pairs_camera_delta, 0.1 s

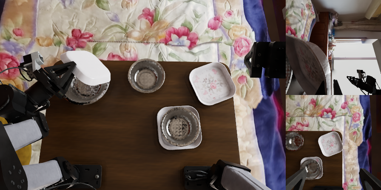R 278 -78 474, -2 -19 98, 100 3 3, 92. L -203 -81 621, 71 -67 22, 1 -30 -95, 13. Camera 747, 1 -27 -96

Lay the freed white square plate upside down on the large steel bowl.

R: position x=+0 y=+0 z=+0 grip=+1 | L: position x=-1 y=+6 z=+6 rotation rx=-2.2 ry=-1.6 rz=+1.1 grip=+6
